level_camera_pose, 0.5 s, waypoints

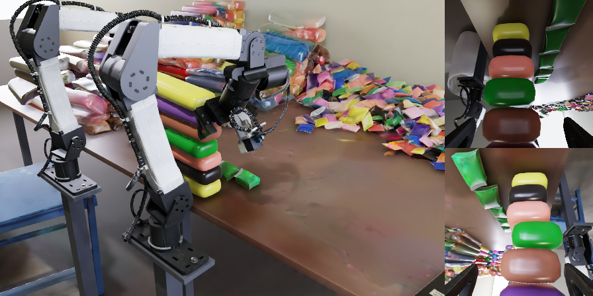R -12 340 897, -33 81 49, -77 7 -63, 93. L -208 341 1105, 44 81 -40, 73 -5 69, 93. Camera 529, 0 40 92, 100 0 0
R497585474467581549423507437093 L448585526544581460573495569093

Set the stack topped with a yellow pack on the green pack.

R500585467468582548424508435094 L441584530545582464571492570094
